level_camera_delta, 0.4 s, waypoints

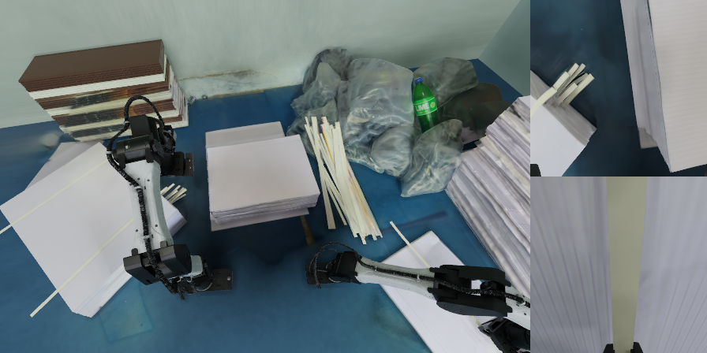R 629 874 29, -10 98 18, -87 1 -49, 9. L -294 620 447, -1 89 45, 100 -1 5, 94. Camera 934, -2 83 55, 100 3 0

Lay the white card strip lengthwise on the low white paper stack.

R503526485498500500494 L500500500
